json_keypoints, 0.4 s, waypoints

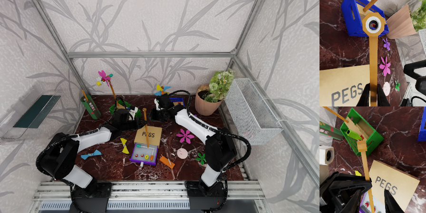R 354 -15 200, 38 55 -74, 21 -83 -51, 35. L 346 33 152, 47 -73 -49, -24 -64 73, 8. Camera -134 -61 878, 65 0 -76, -1 -100 0
{"right": {"points": [308.5, -81.1, 289.1, 348.2, 8.1, 214.1, 359.5, -37.7, 185.9]}, "left": {"points": [289.5, 120.9, 210.5, 343.0, 24.0, 162.1, 349.7, 42.2, 141.3]}}

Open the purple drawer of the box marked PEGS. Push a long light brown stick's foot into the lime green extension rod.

{"right": {"points": [350.9, -75.8, 281.6, 376.8, 22.3, 211.8, 394.7, -20.3, 180.8]}, "left": {"points": [289.9, 120.1, 211.2, 344.2, 25.0, 161.0, 349.0, 37.7, 146.3]}}
